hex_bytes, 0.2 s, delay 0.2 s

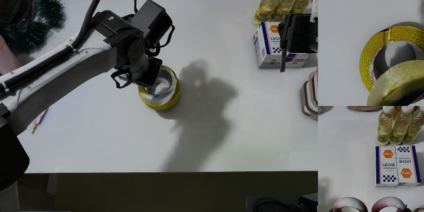R 275 431 365, 1 66 75, 100 -1 -1, 60. L -54 582 342, 7 96 27, 94 3 -34, 18. Camera 699, -2 91 41, 100 2 0

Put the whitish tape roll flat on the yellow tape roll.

800800800800800800C9D8048068028028007F9FFF
